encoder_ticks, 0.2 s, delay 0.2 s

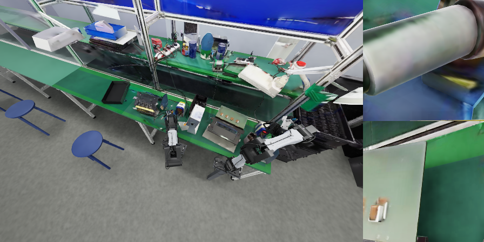R joints -47 84 86 -76 -47 -26, 285 -356 276, 67 37 -65, -3 -86 -52, 60. L joints 30 34 3 -5 -6 -6, 198 365 53, 64 49 -59, 61 -79 1, 46. Camera -297 22 956, 49 22 -84, 40 -92 -1
1510,3000,3027,1178,1508,1747,60,2388,2434,2079,1993,1980,1985,46

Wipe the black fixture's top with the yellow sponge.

1510,3000,3027,1178,1508,1747,60,2350,2233,2140,1673,1949,1956,41
